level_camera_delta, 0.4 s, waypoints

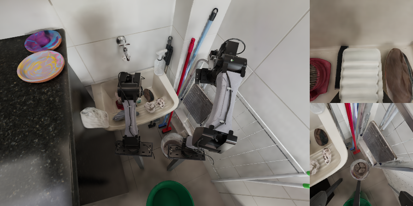R 264 530 447, 4 87 48, 100 0 -8, 92. L -126 913 640, -14 79 59, 95 -6 31, 39. Camera 1055, 2 86 51, 100 -2 0

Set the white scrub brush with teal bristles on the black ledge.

R500500500 L464369389514488507493
